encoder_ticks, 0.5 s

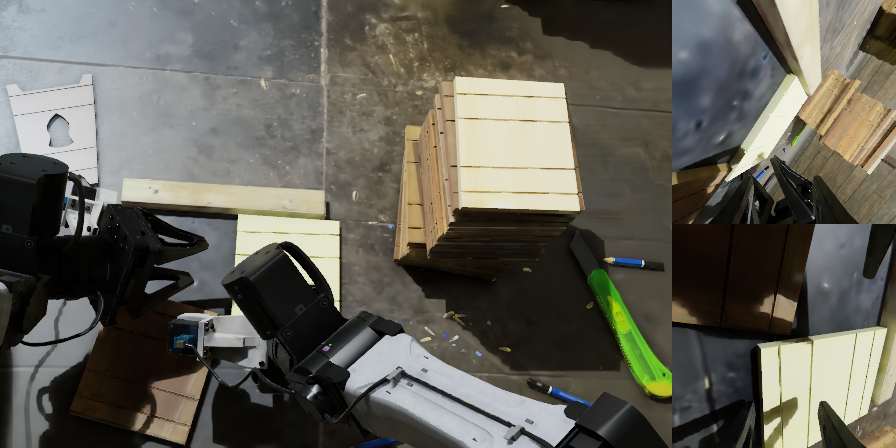R joints 39 82 32 -15 10 -52, 243 -69 30, 43 13 -89, 90 -6 43, 47. L joints -15 98 35 14 50 -75, 299 20 65, 22 -85 -49, 53 -32 79, 44. Camera 0 -3 871, 38 -15 -91, -6 -99 14
2495,2985,2417,1874,2165,1461,47,1883,3165,2444,2212,2615,1199,44

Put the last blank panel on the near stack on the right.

2493,2985,2409,1876,2155,1459,47,1883,3165,2444,2212,2615,1199,45
